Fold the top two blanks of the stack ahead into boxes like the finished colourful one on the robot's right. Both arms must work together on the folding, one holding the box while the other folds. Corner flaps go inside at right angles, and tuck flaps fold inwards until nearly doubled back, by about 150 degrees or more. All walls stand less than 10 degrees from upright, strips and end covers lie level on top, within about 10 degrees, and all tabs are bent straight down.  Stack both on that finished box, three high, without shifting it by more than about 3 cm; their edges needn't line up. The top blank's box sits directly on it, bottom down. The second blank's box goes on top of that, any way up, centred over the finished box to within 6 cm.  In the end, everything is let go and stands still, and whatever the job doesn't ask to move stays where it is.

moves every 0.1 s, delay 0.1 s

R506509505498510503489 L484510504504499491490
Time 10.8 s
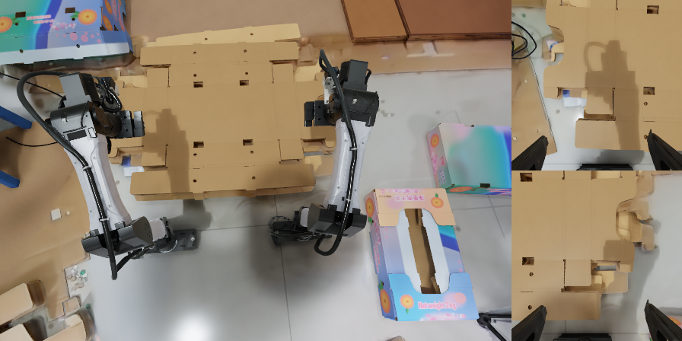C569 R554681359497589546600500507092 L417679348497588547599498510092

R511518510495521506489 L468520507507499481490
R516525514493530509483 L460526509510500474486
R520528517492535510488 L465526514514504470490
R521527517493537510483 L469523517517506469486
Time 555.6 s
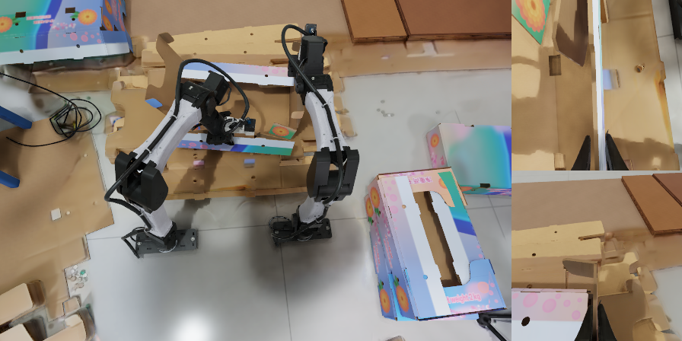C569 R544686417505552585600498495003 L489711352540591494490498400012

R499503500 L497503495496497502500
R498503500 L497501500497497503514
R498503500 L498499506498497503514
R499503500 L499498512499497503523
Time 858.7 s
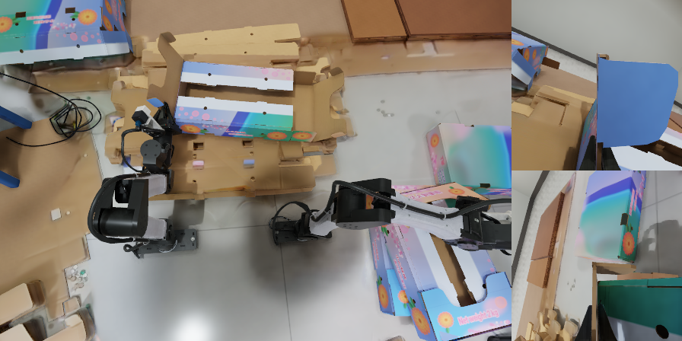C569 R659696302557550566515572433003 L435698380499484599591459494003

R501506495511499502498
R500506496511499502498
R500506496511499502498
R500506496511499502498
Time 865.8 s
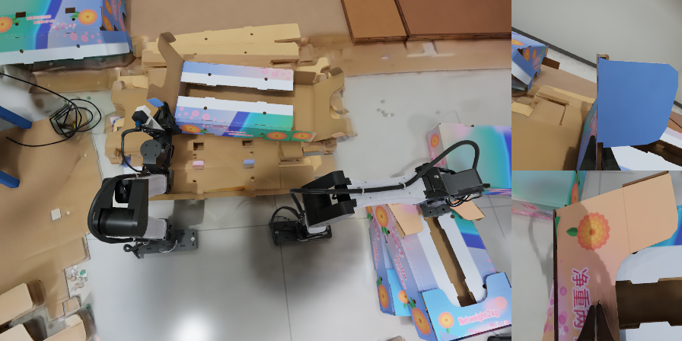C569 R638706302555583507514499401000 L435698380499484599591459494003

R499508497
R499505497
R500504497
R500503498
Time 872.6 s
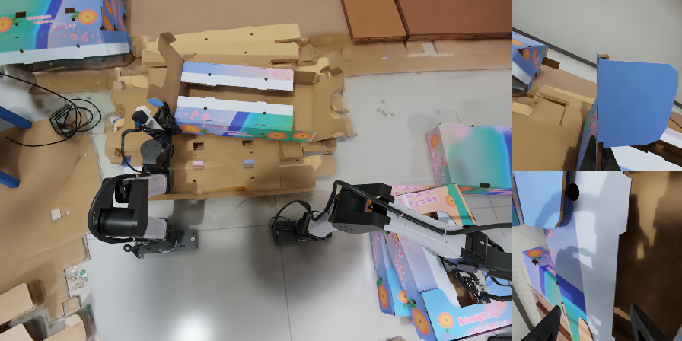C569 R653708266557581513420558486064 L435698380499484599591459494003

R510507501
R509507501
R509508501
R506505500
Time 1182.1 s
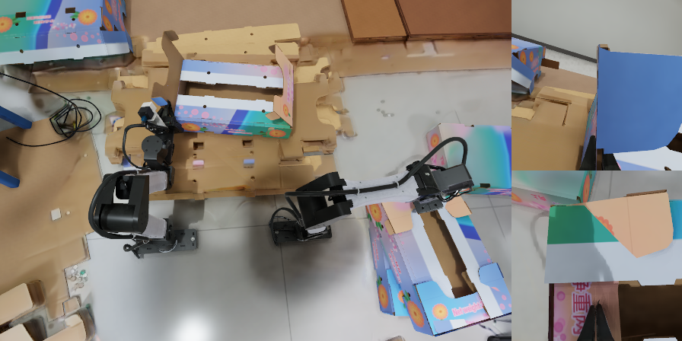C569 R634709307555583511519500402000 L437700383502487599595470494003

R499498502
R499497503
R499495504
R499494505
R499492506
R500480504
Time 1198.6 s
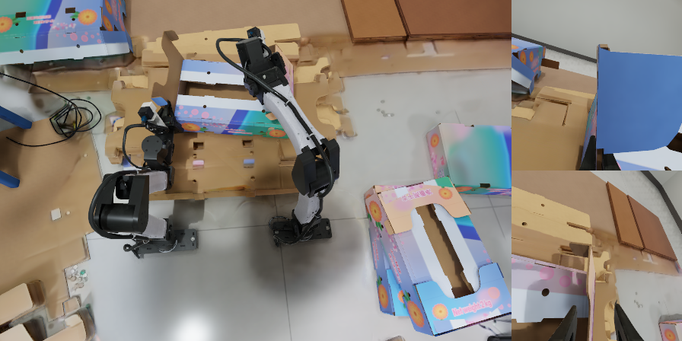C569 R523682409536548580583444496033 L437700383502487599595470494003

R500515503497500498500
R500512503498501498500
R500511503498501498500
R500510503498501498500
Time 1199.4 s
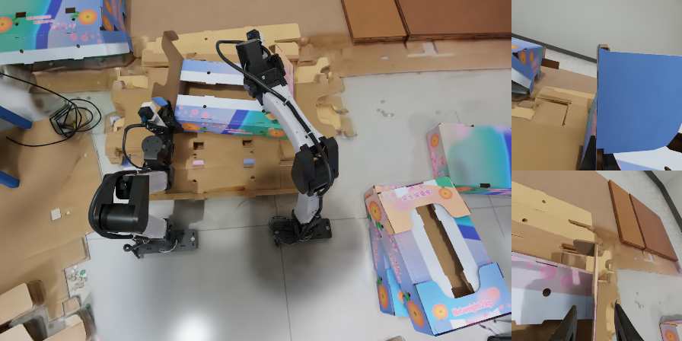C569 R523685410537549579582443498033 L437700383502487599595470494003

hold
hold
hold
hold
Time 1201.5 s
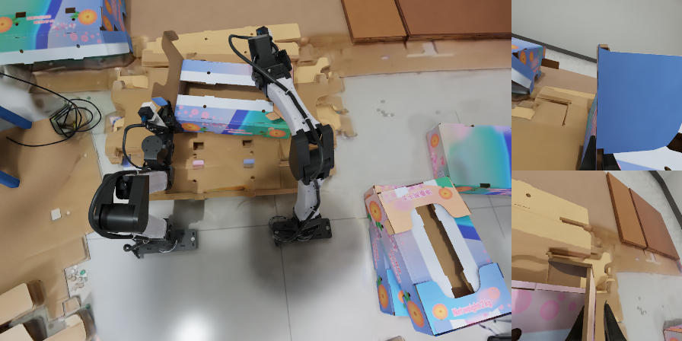C569 R530693422539550578582442496013 L437700383502487599595470494003

R498499500
hold
hold
hold
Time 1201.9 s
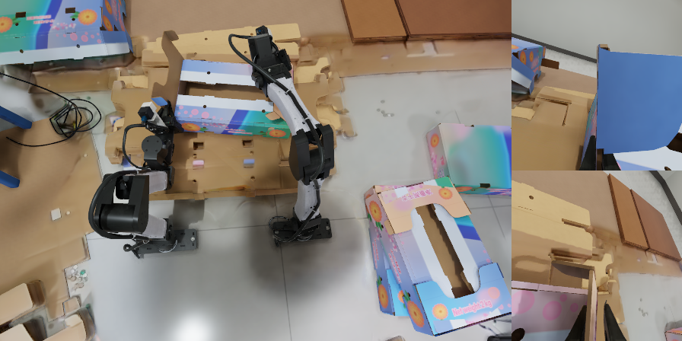C569 R529692422538550578582443497013 L437700383502487599595470494003

hold
R500499500500500500494
R500499500500500500494
hold
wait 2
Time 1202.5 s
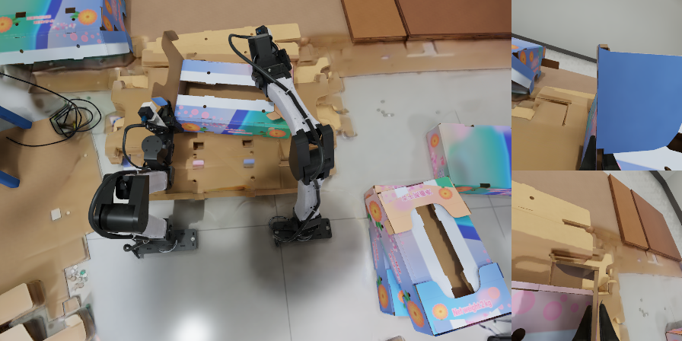C569 R529692422538550578582443497005 L437700383502487599595470494003

hold
hold
hold
hold
hold
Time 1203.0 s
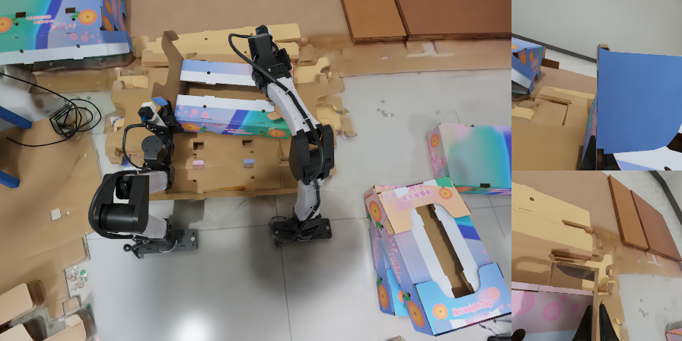C569 R529692422538550578582443497005 L437700383502487599595470494003

hold
R501500499500500500495
R501500499500500500495
hold
hold
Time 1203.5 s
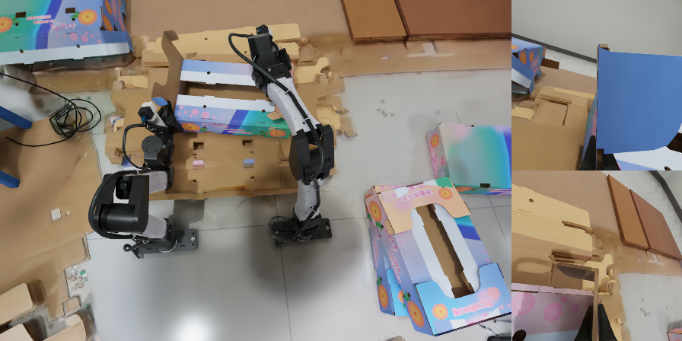C569 R529692422538550578583444495003 L437700383502487599595470494003

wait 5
R500499499 L500499500
R500498499 L500497500
R499495499 L500494500
R499492499 L500491500
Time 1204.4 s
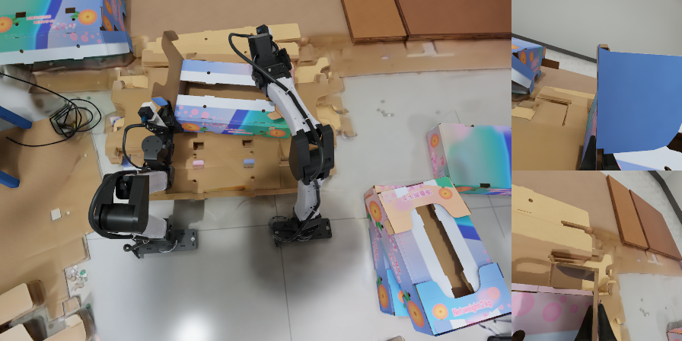C569 R529692422538549578583444495003 L437700383502487599595470494003

R499487499 L500486500
R499483500 L500482501
R499480501 L500477501
R498478502 L500472502503500500498
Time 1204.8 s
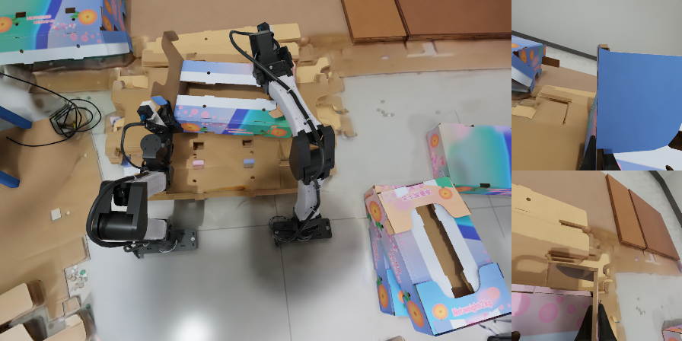C569 R530689422539550578582443496003 L437699382502490599595470495003

R497478502 L500467502504500500498
R496479503 L499462502505500499498
R495480503 L499460501506500499498
R495480503 L499460501506500499498
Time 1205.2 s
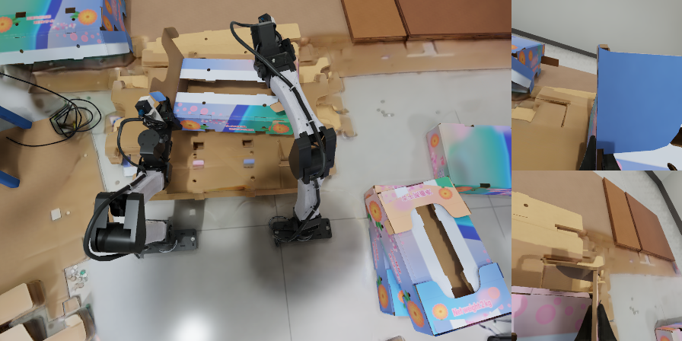C569 R531681421539549578582442496003 L437694383503492600595470495003

R495483503 L499462501506499499498
R495485503 L499464501506499499498
R494490503 L499468500505499499498
R494493503 L498471500505499500498
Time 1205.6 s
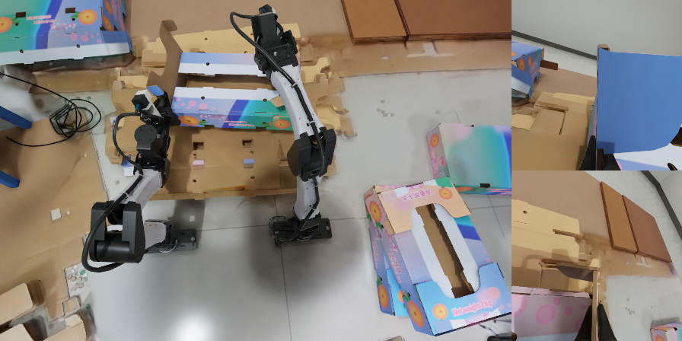C569 R531674421539549578582442495003 L437688383503492600595470495003

R494497503 L499475500505499500498
R494499503 L499478500506499499498
R495502502 L499480500505500499498
R495502502 L499480500505500500498
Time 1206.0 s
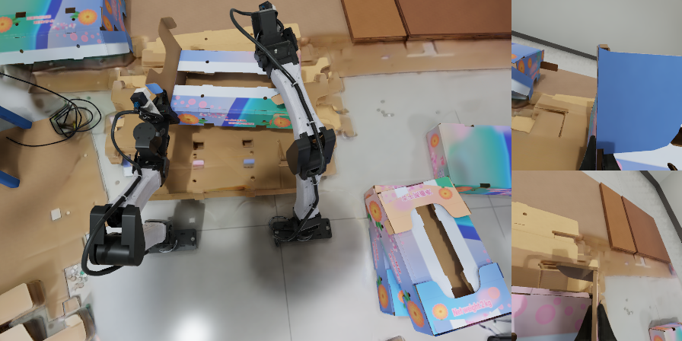C569 R531672422539549578582442495003 L437686383503492600595470495003

R494503502 L499480500505500500498
R494503502 L499480500505500499498
R495503502 L499482499505500500498
R495504501 L499485499504500500498
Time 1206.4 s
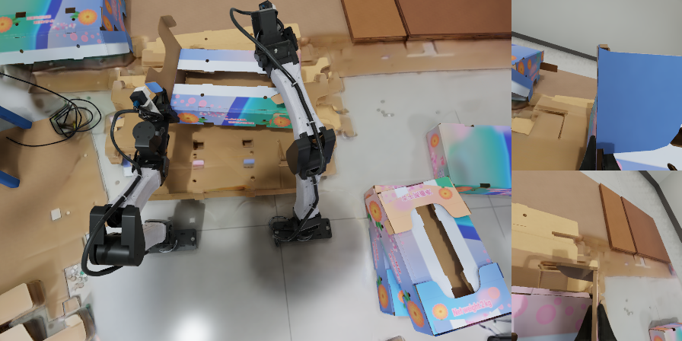C569 R531672422539548578582443495003 L437685383503491600595470494003

R496505501 L499487498504500500498
R497506501 L499490498503500500498
R498505501 L500493499
R499504500 L500494499
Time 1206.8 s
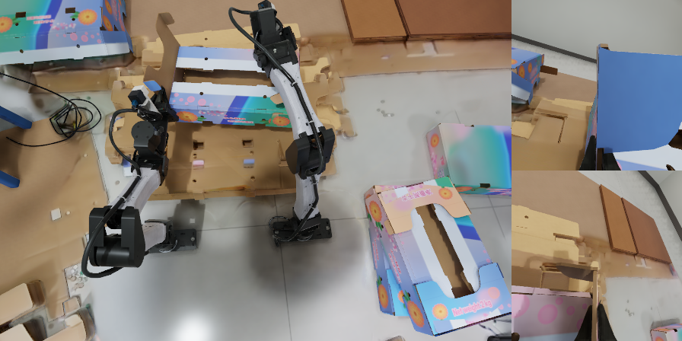C569 R530672422538548579582443495003 L437683383502489599595470494003

R500503500 L501495499
L501497499
L501498500
L501498500
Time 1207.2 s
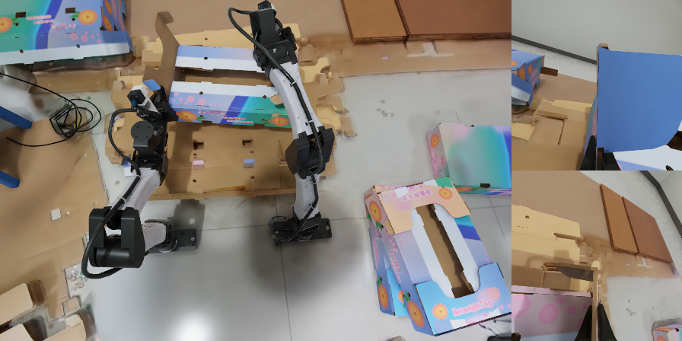C569 R530672422538549578583444495003 L436682383502488599595470494003

hold
hold
hold
hold
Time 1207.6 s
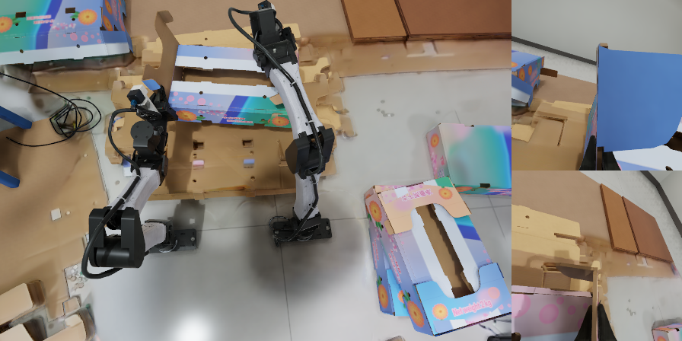C569 R530672422538549578583444495003 L436681383502488599595470494003

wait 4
R504500496499501499498 L503500499
R507499493 L506498498500501500497
R514495487500503499498 L510495496500503499497
R520489480500504500498 L514493495500504499497
R528477471502506500498 L520488494501506499497
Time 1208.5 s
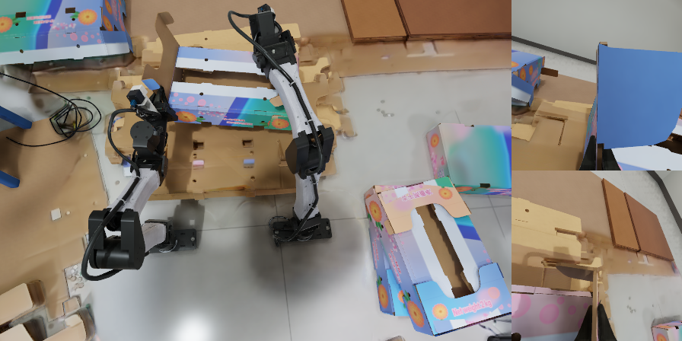C569 R530676421539551576582443496003 L436681383502488599595470495003

R534466465505507501498 L525484493501508499497
R537464461506508501498 L528484493501509499497
R536467461505508501498 L528486493500509499497
R536470461504509500498 L528491494499510499497
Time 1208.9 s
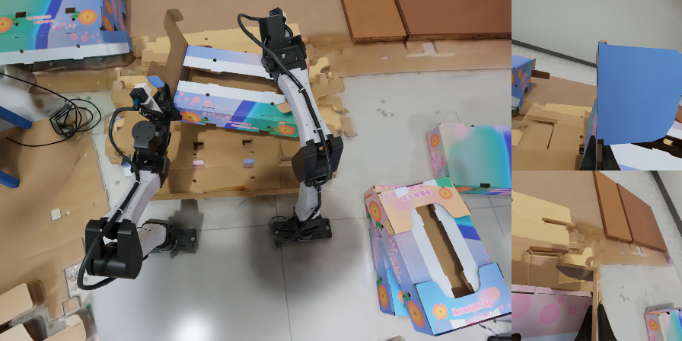C569 R539672413544551573581443491003 L443675380508486599595470488003

R535473462504509500498 L527493495498510499497
R534474461504509500498 L528494495498510499497
R535474460504509500498 L529494495498510499497
R535473460504509500498 L530494495498510499497
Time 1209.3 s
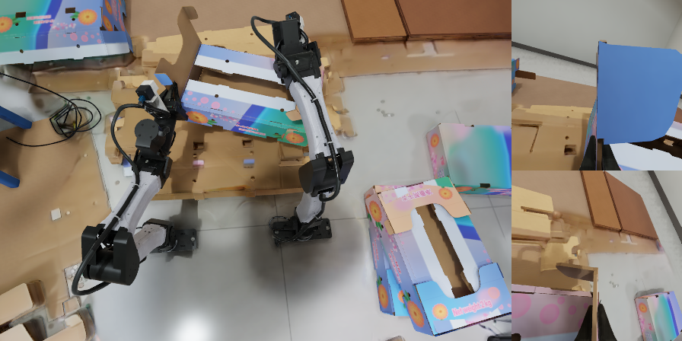C569 R549667402551552569580442484003 L450671378516486598593470480003

R534474460505509500498 L530494494498510499497
R533476460505508500498 L530495493498510498497
R533478460504508500498 L531497493497510498497
R534478460504508500498 L533498492497510499497
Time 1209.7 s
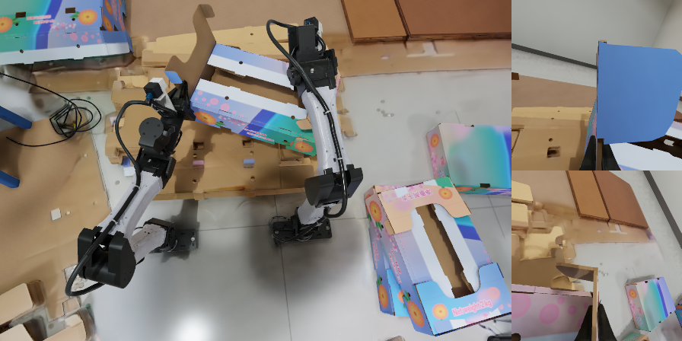C569 R559663391557551565578442477003 L458667376525485596591470472003

R533480460504508500498 L533499491497509499497
R533481461504508500498 L534500490497509499497
R532483461504507500498 L534501490497508499497
R532485461504507500498 L534502490497508499497
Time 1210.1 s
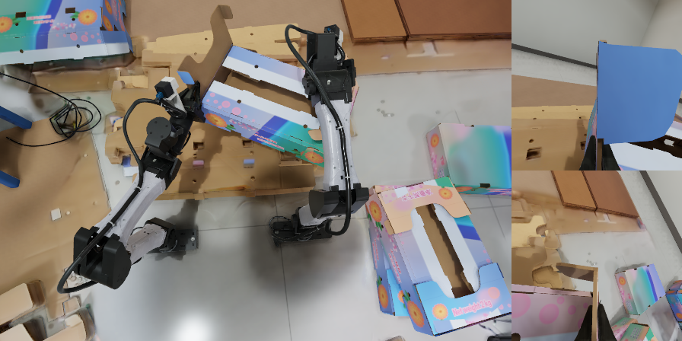C569 R570659380562551560576442471003 L468664374533485593588469464003

R532487461504507500498 L534503490497508499497
R531488461504507500498 L535505491497509500497
R531490462503507500498 L536507491496509500497
R530492462502507500498 L537508492496509500497
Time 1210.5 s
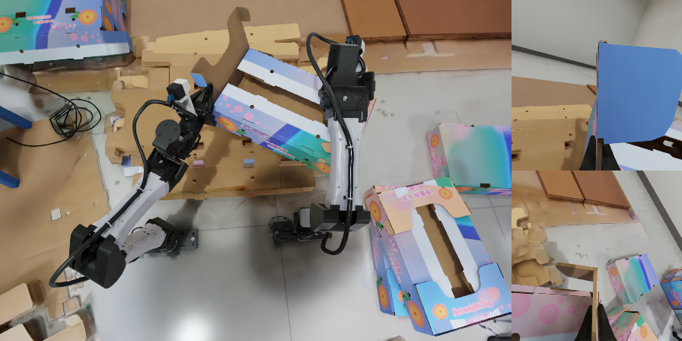C569 R580657369566551556574444464003 L477661370539484591585469458003

R530493463502507499498 L539510492496509501498
R530494462502508499498 L540511492496509501497
R529494463502507499498 L540510492496509501497
R527493466502506499498 L537509493496508501497
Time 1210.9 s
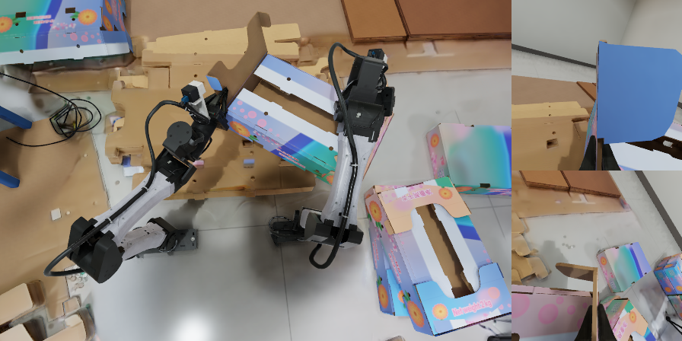C569 R590657357570551550571444458003 L488661367546485587581468451003

R523492471503505499498 L533509494497507500497
R518493477503504499498 L528509495497506500498
R511494485502502498498 L521510498497505501497
R509494487502502498498 L518510498497504501498
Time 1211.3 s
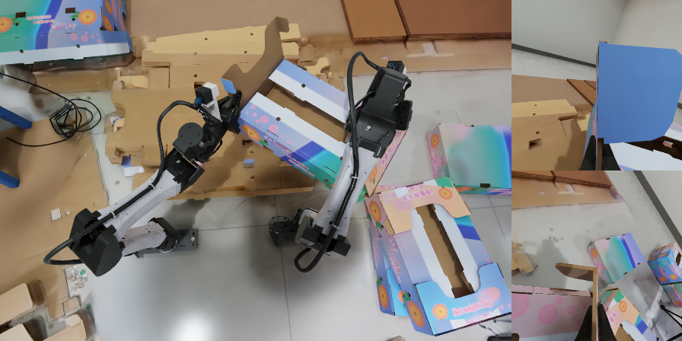C569 R598656348573552545569444454003 L496661364551485584578468447003

R509494487502502498498 L519510498497504501497
R509493486502503498498 L520510497497504501497
R508493487502502498498 L518509498497504501498
R507493488503502498498 L517509498497504501497
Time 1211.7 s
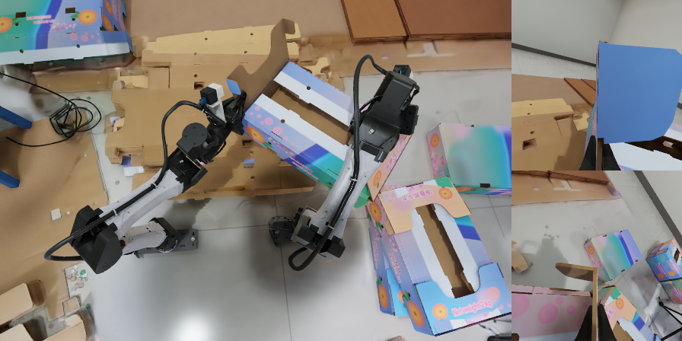C569 R601656345573552544568444453003 L499661363553485583577467445003

R507493489503502498498 L517509498497504501498
R506493489502502498498 L517510498497504501498
R506493489502502498498 L517511498497504501498
R504493491502502497498 L515511499497504501497
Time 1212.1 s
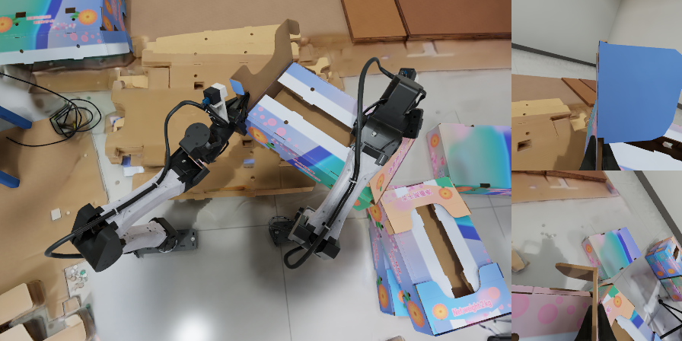C569 R603656343574552543567445451003 L501660363554485583576467444003

R502493493502501497498 L513511499497503501497
R501493494502501497498 L511511500497503501497
R501492494503501497498 L511511500497503501497
R501492495503501497498 L511511500497503501497
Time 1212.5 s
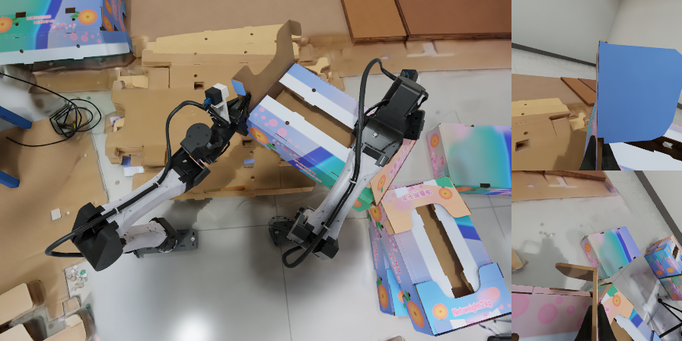C569 R603656342574552542567444451003 L502660362555485582576467444003

R501492495502501497498 L511511500497503501497
R500493495502501498498 L510512500497503501497
R499493496503500498498 L508511500497502501497
R498494498503500499498 L506510500498502502498
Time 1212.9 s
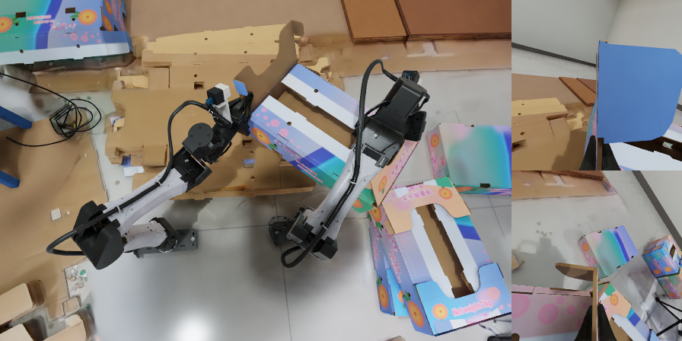C569 R604656341575552541566443451003 L503660362556485582575466443003

R498494500503500499498 L503508500
R498494501503499500498 L503508501
R498495501 L502507501
R498495501 L502507500
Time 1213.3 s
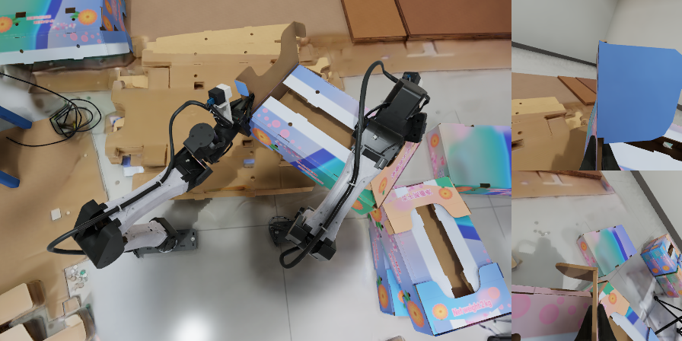C569 R605656340576551540565443450003 L504661362556485581574466442003

R498495501 L501506500
R498495502 L500505500
R498496502 L500505500
R499496502 L500504500
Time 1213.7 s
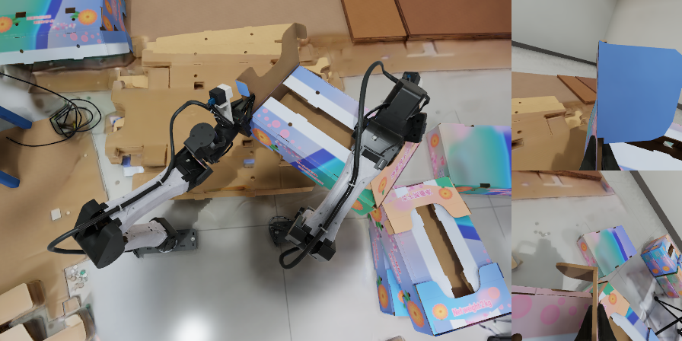C569 R604656340576551541565443450003 L504662362557486581574466442003

R499496501 L500503500
R499497501 L500503500
L500503500
L500503500
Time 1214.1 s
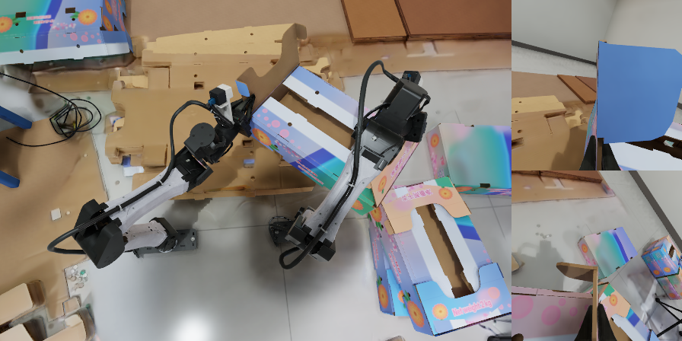C569 R604655340575550542566444450003 L504662362557486581574466442003

L500503500
L500503500
L500503500
L500503500
L500503500
L500503500
R510501488500503500498 L511502496499502500497
R520500477500505500498 L523501493499504500497
R526500468500506500498 L532499490499506499497
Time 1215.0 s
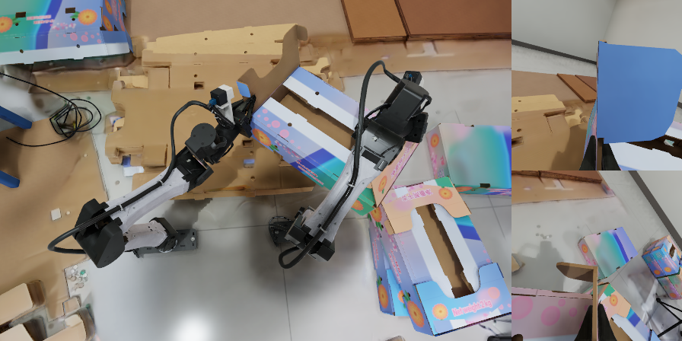C569 R605655339576550542565445449003 L506663362558488580574466442003

R528500466499507499498 L533491489501506498497
R528500466500507499498 L531482490502505496497
R529501466500507499498 L531480490502505495497
R529502466500507500498 L532480490502505495497
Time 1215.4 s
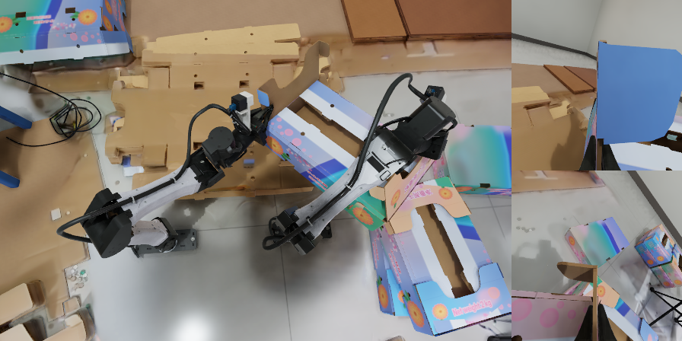C569 R614654327579551536561445444003 L518667358566491575569467436003

R530504467499506500498 L532481491502505495497
R531505467499506501498 L532482491501504495497
R531506468499506501498 L533483491501504495497
R531504467500506501498 L533482491501504495497
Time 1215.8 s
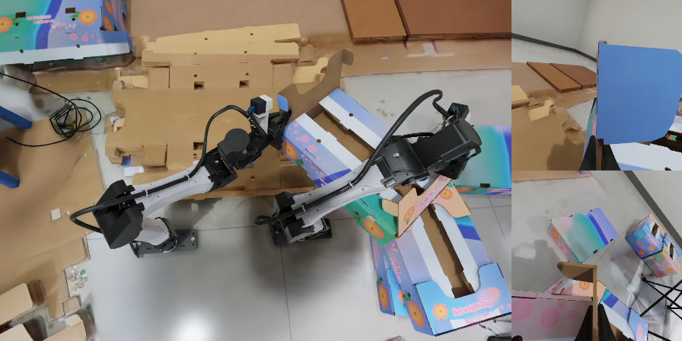C569 R623654315582550529556444438003 L531667354572492569563467430003

R531502466500506500498 L533480491501504494497
R530502466500506500498 L533479490501504494497
R530502465500507500498 L534480490501504494497
R531503465500507501498 L535480490501504494497
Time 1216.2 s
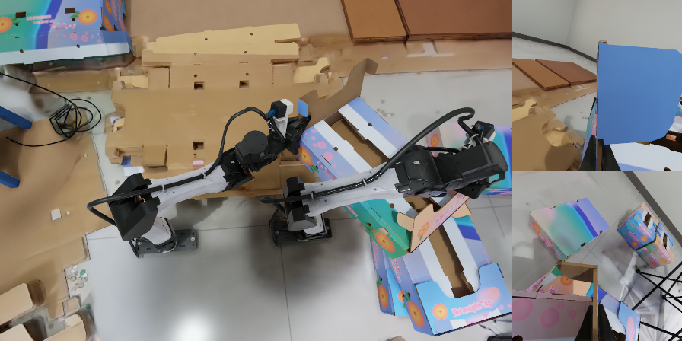C569 R632654304583550523551445434003 L543667350577492563557467425003

R531503464500507501498 L536481490501505495497
R532504463500508501498 L537481490500505495497
R531506462500508501498 L538480490500505495497
R532506462500508501498 L539481490500505495497
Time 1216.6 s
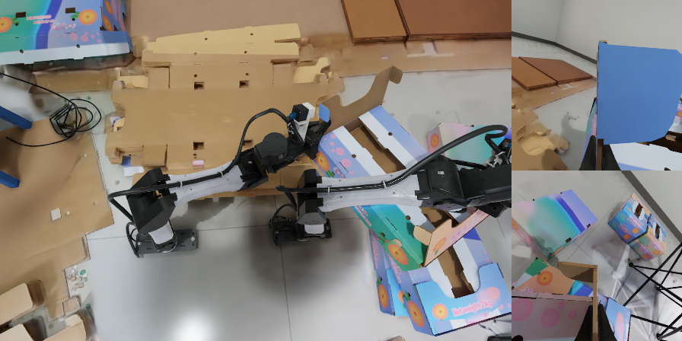C569 R642654293585550517546445430003 L557667346582491557551466421003

R532506462501508501498 L540482491500506495497
R531506462501508502498 L540483491500506495497
R531507462500508502498 L540484490500506495497
R530507462500508502498 L540483489500505496497
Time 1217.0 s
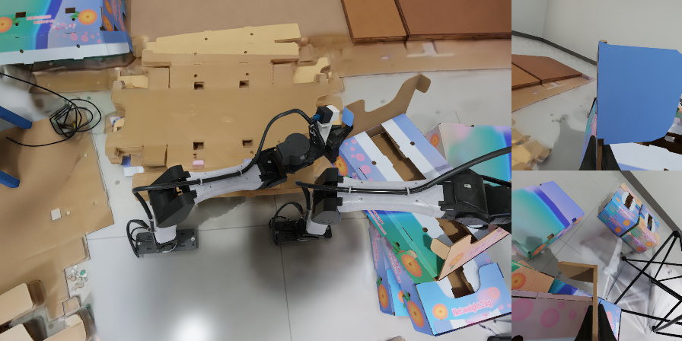C569 R652655283586550510540446426003 L571666342586491550544466417003

R530509461500508502498 L539483488501505496497
R529509459500508501498 L538483485501505495497
R529509458500508501498 L538484484500505495497
R527510459500507502498 L534484483500504496497
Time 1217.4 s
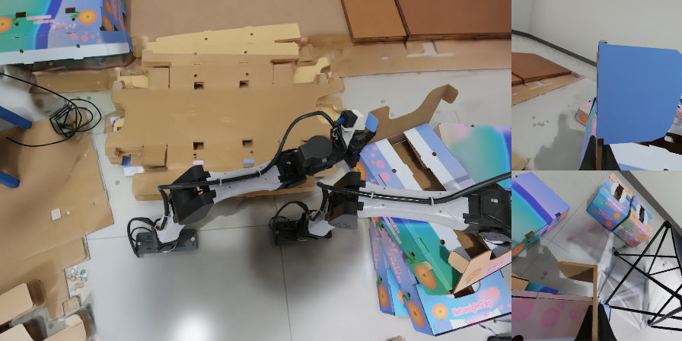C569 R661655272586550504535446423003 L585667338590491543538466414003

R524510463501506502498 L528484484500503496497
R519509468501505502498 L522484486500502496497
R513509477501504502498 L513484492500500495497
R511509480501503502498 L510484493500500495497
